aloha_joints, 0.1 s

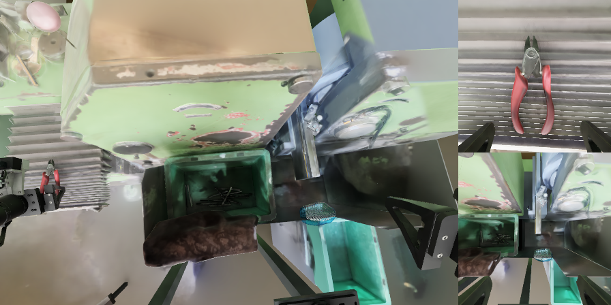R joints -12 77 100 -84 -4 -12, 278 -254 606, 48 -1 -88, 1 -100 2, 92. L joints 43 129 80 -23 12 39, 356 502 237, 34 5 -94, 3 -100 -4, 92. Camera 312 10 859, 18 -7 -98, -9 -99 5
[0.757, 2.255, 1.392, -0.403, 0.207, 0.689, 1.00, -0.212, 1.340, 1.746, -1.473, -0.078, -0.207, 1.00]

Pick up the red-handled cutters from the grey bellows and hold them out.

[0.759, 2.277, 1.423, -0.415, 0.237, 0.700, 1.00, -0.212, 1.340, 1.746, -1.473, -0.078, -0.207, 1.00]
